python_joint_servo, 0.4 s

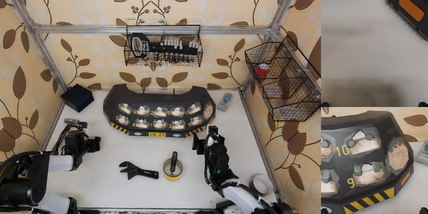R joints 15 59 11 36 11 3, 320 -251 143, 97 6 -22, 5 -100 -2, 85. L joints 1 87 23 26 1 0, 355 307 34, 78 0 -62, 1 -100 2, 82. Camera -133 -55 881, 64 1 -77, 1 -100 0
right.servo_j([0.262, 1.037, 0.191, 0.623, 0.201, 0.058])
right.gripper.move(0.085)
left.servo_j([0.019, 1.524, 0.397, 0.457, 0.013, 0.002])
left.gripper.move(0.082)

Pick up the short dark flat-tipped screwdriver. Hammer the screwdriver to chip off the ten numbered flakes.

right.servo_j([0.808, 1.007, 0.584, -0.412, 0.685, 0.651])
right.gripper.move(0.068)
left.servo_j([0.319, 1.495, 0.654, 0.095, 0.312, 0.283])
left.gripper.move(0.062)
